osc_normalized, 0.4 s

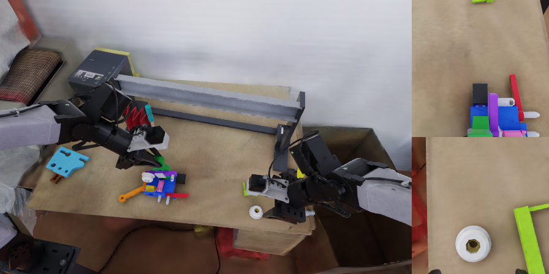R 207 -153 55, 1 51 -86, 100 2 2, 53. L 253 138 108, 4 -71 -70, -100 -4 -2, 14. Camera -49 -39 673, 57 10 -81, 17 -99 0

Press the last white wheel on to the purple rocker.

[-0.043, 0.044, -0.138, -0.033, 0.040, 0.019, -0.17, 0.000, 0.000, 0.000, 0.005, 0.001, 0.000, 1.00]
